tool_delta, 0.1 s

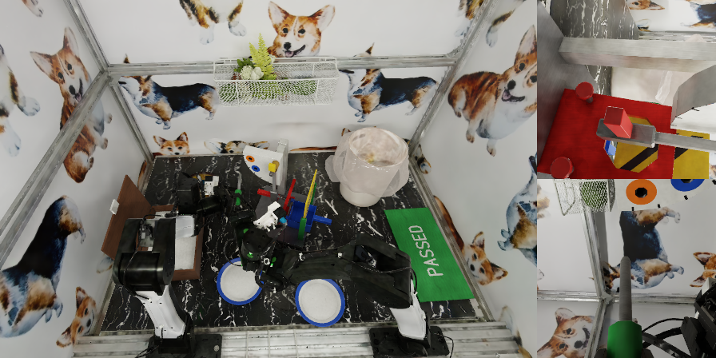R -92 632 446, -26 -7 96, -2 100 7, 18. L -102 749 542, 83 25 50, 21 -97 12, 43. Camera 894, -1 77 63, 100 1 0

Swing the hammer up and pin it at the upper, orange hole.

R501505509500506513482 L499494502501501499501
